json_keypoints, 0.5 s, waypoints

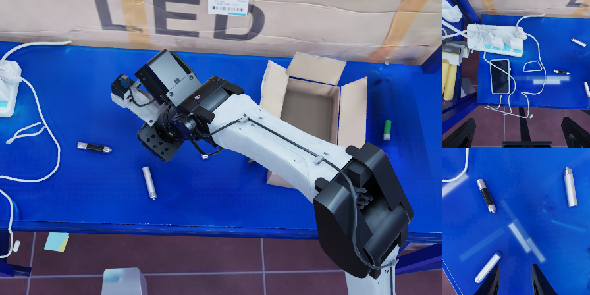R 332 50 80, 17 39 -90, 82 -56 -9, 36. L 274 353 296, 44 0 -90, 0 -100 0, 95. Camera 0 -1 853, 37 -9 -92, -3 -100 8
{"right": {"points": [311.4, 3.1, 188.5, 309.4, 66.0, 82.6, 355.2, 34.7, 77.8]}, "left": {"points": [221.1, 352.0, 403.3, 274.5, 295.2, 295.5, 273.9, 409.8, 295.8]}}

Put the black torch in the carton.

{"right": {"points": [327.9, 83.3, 164.4, 312.8, 152.4, 63.5, 367.6, 140.1, 62.5]}, "left": {"points": [221.0, 352.0, 403.3, 274.4, 295.2, 295.6, 273.8, 409.8, 295.8]}}
